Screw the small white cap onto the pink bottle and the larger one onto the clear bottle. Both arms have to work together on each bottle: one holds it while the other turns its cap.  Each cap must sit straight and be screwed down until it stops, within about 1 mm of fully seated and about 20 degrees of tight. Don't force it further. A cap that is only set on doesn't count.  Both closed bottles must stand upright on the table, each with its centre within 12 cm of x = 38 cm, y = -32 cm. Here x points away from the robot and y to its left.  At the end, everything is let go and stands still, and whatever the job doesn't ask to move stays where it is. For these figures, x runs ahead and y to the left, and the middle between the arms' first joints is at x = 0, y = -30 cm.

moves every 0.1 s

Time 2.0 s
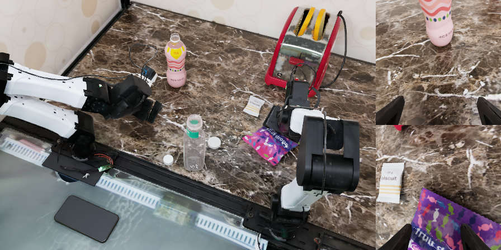C552 R567721427502581558587527460062 L469716445537560571583513445094

R477497495492504508500 L502488477503503499500
R477501492489505508500 L501489478504502498500
R474504490487505508500 L502488475505504497500
R466502491486504508500 L507487466506509496500
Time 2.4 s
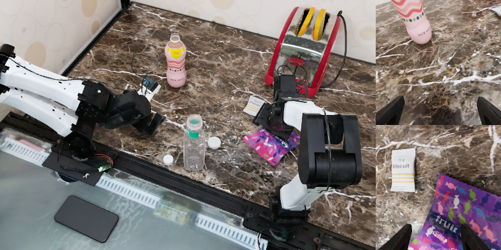C552 R560721427497586552585530456062 L472714435545558567577513437094

R464501490485505507500 L507486466506508494500
R464502488483506506500 L507486468507507492500
R465503486482507505500 L507485470507506491500
R466504485481508503500 L508484470506506489500
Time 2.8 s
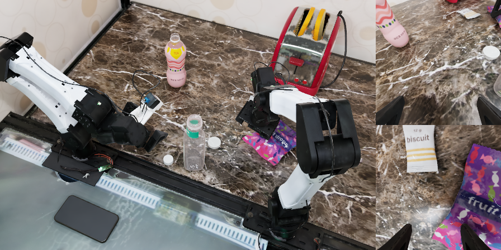C552 R545722425490592538582529451062 L476713418560553559563513424094

R467503484481508502500 L510483469505505487500
R467503485482509501500 L512482467505505485500
R479502486486508500500 L509484480504502487500
R479502486486508498500 L510483479502501486500
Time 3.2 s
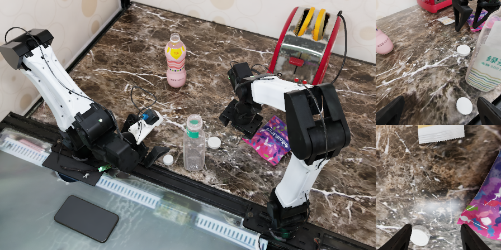C552 R534723423489596525580523444062 L479712407570547554555513418094

R478501486486508497500 L511482476501501484500
R474501488486507496500 L512482470502502484500
R478501487487506496500 L511484473501501485500
R490501488489506496500 L508484485500499487500
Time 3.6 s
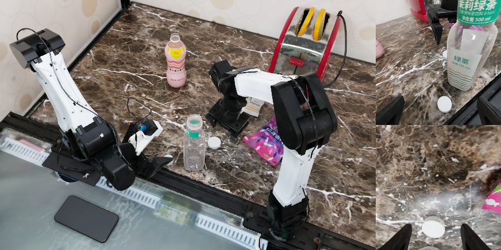C552 R525724423490598517578518440062 L481711398576540551552510415094

R494501488490506495500 L507484489499499488500
R494500489491505495500 L506486490500499489500
R492500490492504496500 L506487488501500491500
R494500490493503496500 L505488489502500491500
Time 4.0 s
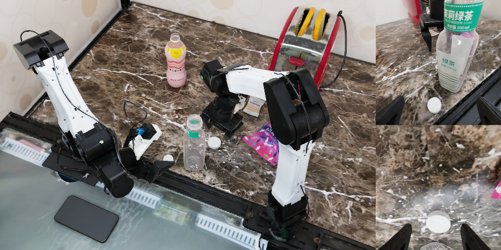C552 R522724422493599511576512437062 L483710394579536550551505414094

R497500490493503496500 L505488491502499492500
R497500491494503496500 L504488493502499492500
R496500492494503496500 L504488493502499493500
R496500492494503496500 L504488493502500493500
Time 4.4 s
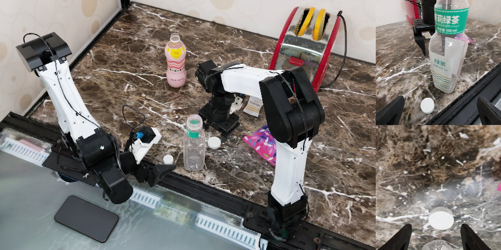C552 R520725421494600508575510435062 L484709391581533549551502414094

R498499492494502496500 L503489495502500494500
R501499492495502496500 L503490498502499494500
R503499492496501497500 L502490499502499495500
R504500493496501497500 L502491500502499496500
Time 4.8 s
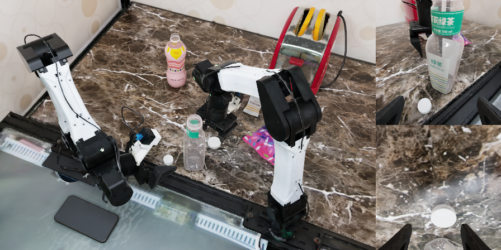C552 R518725421495600506575508434062 L485709390582531548551501414094

R504500493496501497500 L501490500502499496500
R504500493496501497500 L501490500503499496500
R503500494497501497500 L501492501502499497500
R502499496 L500496502503499499500
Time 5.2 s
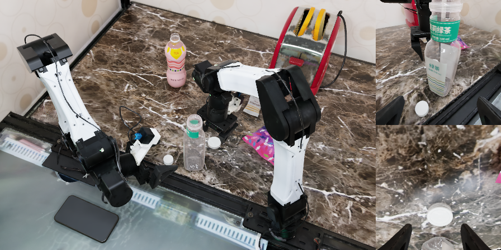C552 R519725419497600503574505433062 L485707389583528549551499414094

R501500498 L499499503
L499499502
hold
hold
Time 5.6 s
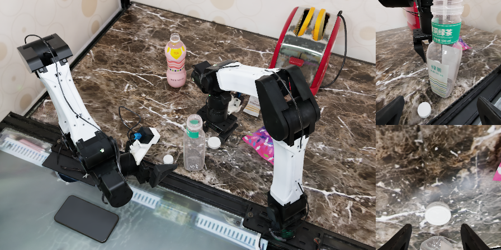C552 R519725419498600502574503433062 L485706389582527550552501414094

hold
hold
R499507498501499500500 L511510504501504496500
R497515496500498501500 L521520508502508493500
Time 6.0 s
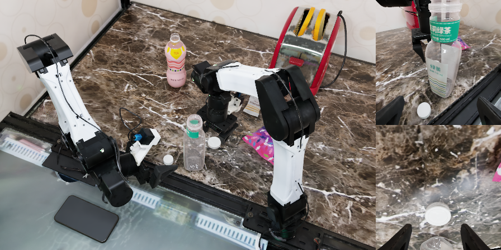C552 R519725419498600503574503433062 L485707389583527549551502414094

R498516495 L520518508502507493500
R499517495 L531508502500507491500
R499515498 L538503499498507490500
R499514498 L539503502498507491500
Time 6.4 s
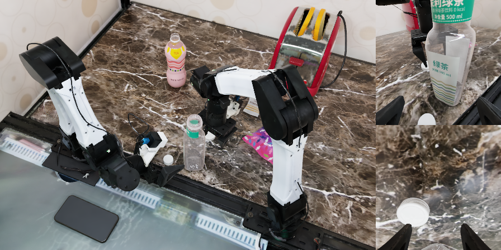C552 R519729418498600503575503434062 L491716396584522550550507414094

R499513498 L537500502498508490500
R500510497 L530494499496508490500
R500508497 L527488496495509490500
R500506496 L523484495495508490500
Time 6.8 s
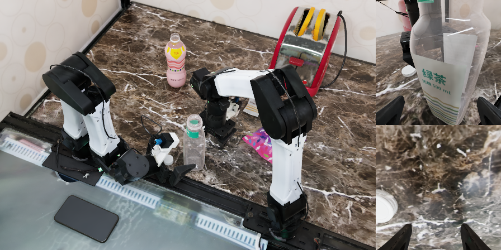C552 R518730419498600504575504434062 L498718398585519549549507413094

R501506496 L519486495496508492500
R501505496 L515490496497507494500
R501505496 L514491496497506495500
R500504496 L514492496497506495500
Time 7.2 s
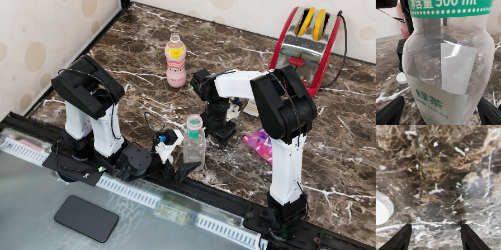C552 R519731418498600503575503434062 L502717399587517547547504412094

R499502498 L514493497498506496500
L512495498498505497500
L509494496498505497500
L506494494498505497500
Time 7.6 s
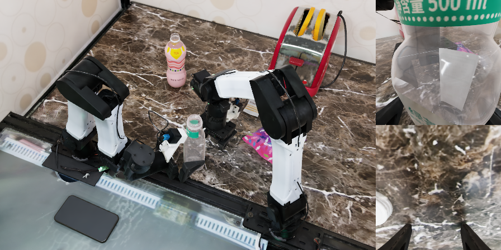C552 R519732418498600503575504434062 L504717400587516547547503412094

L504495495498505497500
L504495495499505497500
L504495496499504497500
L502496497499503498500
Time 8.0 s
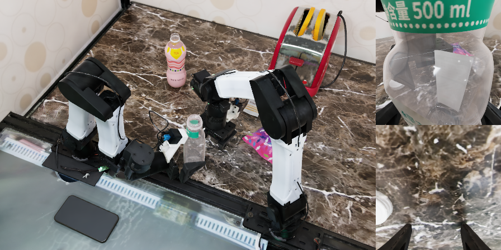C552 R518732418497600503575504434062 L505716399588515544545502410094

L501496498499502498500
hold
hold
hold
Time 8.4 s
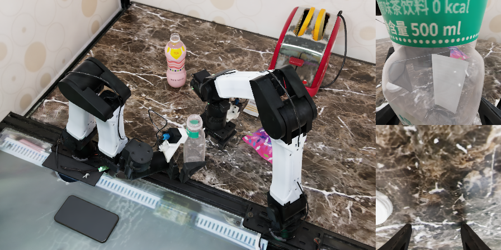C552 R518732418497600503575504434062 L506715398589514543543501410094

L499501501
L499501501
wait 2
R500490500500499499500
R500480501500498499500
R498471506501491500500
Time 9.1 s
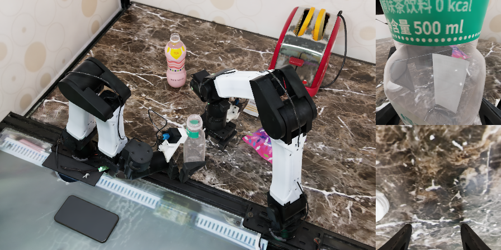C552 R518730417498600501576502435062 L505716398589514543543501410094

R494464513502484501500
R493469516502479501500
R494477515502476500500
R496488513500474499500
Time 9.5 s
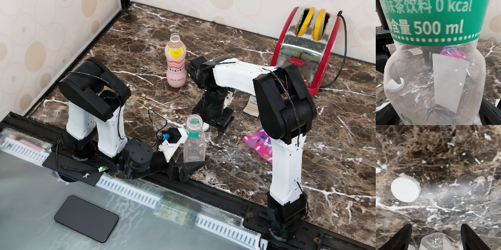C552 R515722422496600504585505448062 L505716398589514543543501410094

R497495512499474498500
R496497514500473499500
R495495517501473500500
R494494518501473500500
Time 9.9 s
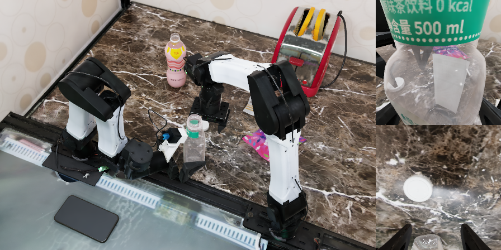C552 R512723425496600501597504475062 L505716398589514543543501410094

R493494519501473500500
R493495518501473500500
R494495517501473500500
R495497517501473500500
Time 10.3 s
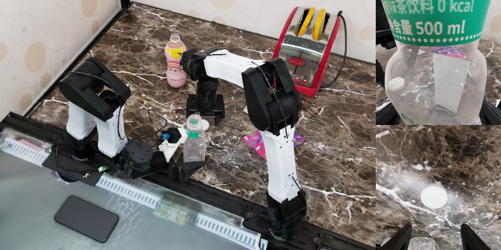C552 R509722429496600500600504502062 L505716398589514543543501410094

R495500518501473500500
R496507514501479500500
R498512511501485500500
R499513510502490500500
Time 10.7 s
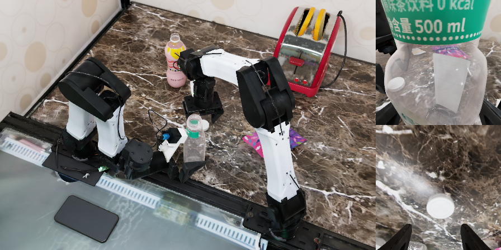C552 R507725431496600498597504522062 L505716398589514543543501410094

R499512510502493501500
R500511509502496501500
R501511507
R501510507
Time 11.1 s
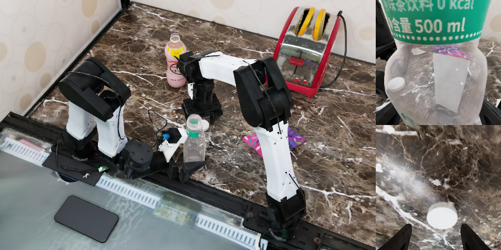C552 R506729431496600498596504527062 L505716398589514543543501410094

R501510506
R501510506
R501509506
R501507506
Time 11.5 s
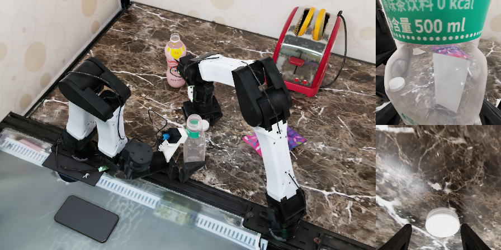C552 R506731431496600498596504527062 L505716398589514543543501410094

R501504506
R502502505
R502502505
R502501505
